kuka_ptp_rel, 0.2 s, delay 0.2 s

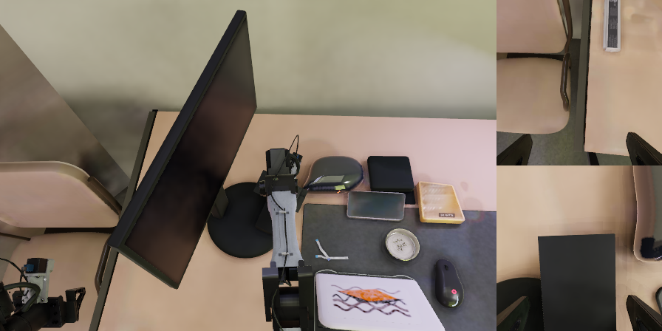R joints 5 150 136 -54 2 29, 591 -184 36, 38 0 -92, -38 -91 -16, 92. L joints 26 58 50 -47 14 19, 255 311 181, 60 3 -80, 6 -100 0, 90. Camera 142 -205 985, 49 11 -86, 7 -99 -9

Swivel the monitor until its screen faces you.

R: PTP_REL {A1 -0.01, A2 -0.03, A3 0.04, A4 -0.06, A5 0.00, A6 0.00}
